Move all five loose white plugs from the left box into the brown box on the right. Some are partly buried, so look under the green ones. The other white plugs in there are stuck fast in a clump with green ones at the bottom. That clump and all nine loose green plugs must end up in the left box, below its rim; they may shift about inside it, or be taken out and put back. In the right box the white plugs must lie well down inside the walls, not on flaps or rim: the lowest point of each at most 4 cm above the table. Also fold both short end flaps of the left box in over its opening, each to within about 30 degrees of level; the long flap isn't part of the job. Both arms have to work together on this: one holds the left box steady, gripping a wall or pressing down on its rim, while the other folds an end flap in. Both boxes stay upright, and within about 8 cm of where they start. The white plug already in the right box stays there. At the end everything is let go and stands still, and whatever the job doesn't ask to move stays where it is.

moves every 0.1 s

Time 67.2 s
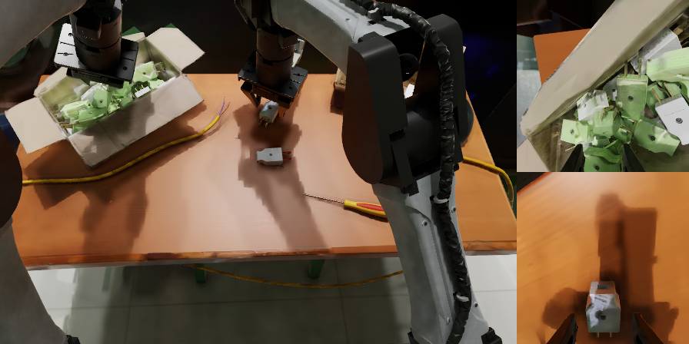C562 R504637352498600500590501456048 L433615348464591520593536502033

R498509500 L497521501497500503500
R499506499 L498518501497500502500
R499505498 L499518499496500502500
R500504497 L499519498495500501500
R500504497 L499519497495500501500
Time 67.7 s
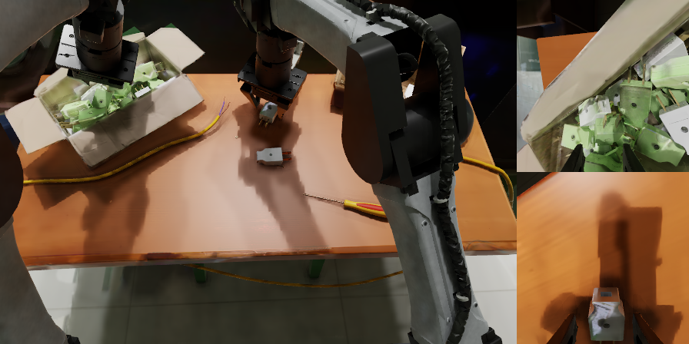C562 R503638353498600501590502456048 L432616349463590521593538502033

R500504497 L500517496495500501500
R499501498 L500511497496500501500
R499498500 L500504499
R499498500
R500498500 L501498500
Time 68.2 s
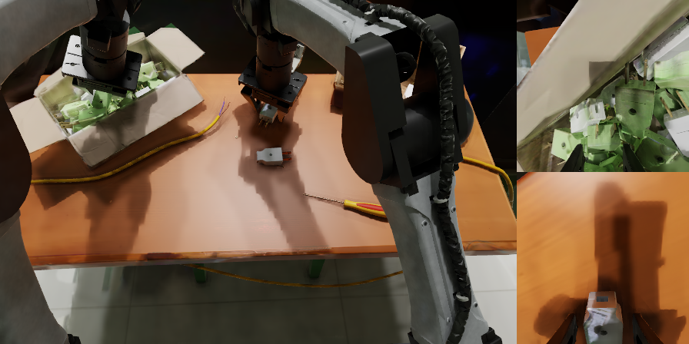C562 R504639352498600500589502455048 L432621348462591517592539501033

R500498500 L501498500
R500497500 L501498500
R500497500 L501498500
R500497500 L501498500
R500498500 L501498501
R500497500 L501498501
R500498500 L500498501
